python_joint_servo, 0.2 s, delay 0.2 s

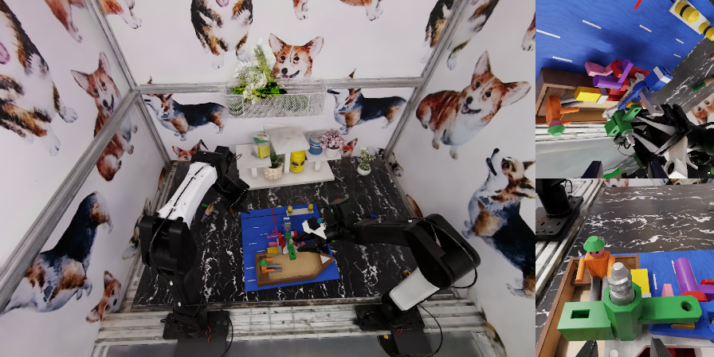R joints 24 91 36 5 -64 -44, 214 -39 106, -13 93 -34, 99 11 -7, 32. L joints -14 102 97 -82 35 -51, 303 130 215, -8 -56 -83, 61 -68 40, 31. Camera -145 74 863, 66 -1 -75, -3 -100 -2
right.servo_j([0.413, 1.596, 0.620, 0.080, -1.108, -0.765])
right.gripper.move(0.032)
left.servo_j([-0.246, 1.776, 1.701, -1.423, 0.603, -0.897])
left.gripper.move(0.031)

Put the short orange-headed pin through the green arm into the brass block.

right.servo_j([0.295, 1.441, 0.566, 0.032, -1.176, -0.795])
left.servo_j([-0.185, 1.972, 1.846, -1.465, 0.438, -0.738])
left.gripper.move(0.030)
